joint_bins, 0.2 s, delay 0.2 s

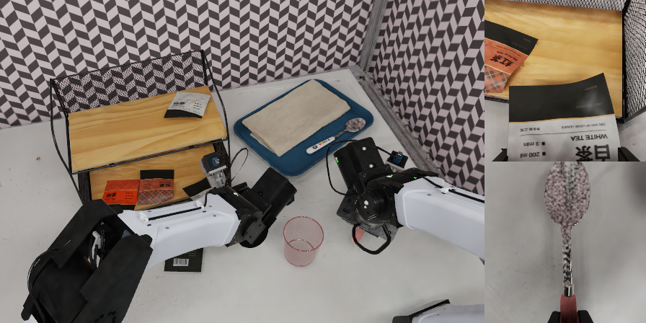R joints 5 69 33 -31 22 48, 253 -344 61, 39 -33 -86, -72 -69 -6, 12. L joints -59 138 101 -31 -51 -60, 376 -70 43, 79 19 -58, 22 -98 -2, 68. Camera -117 4 745, 63 -17 -76, -26 -96 0

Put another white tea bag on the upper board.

127 132 118 142 127 128 23 128 128 128 128 128 128 182
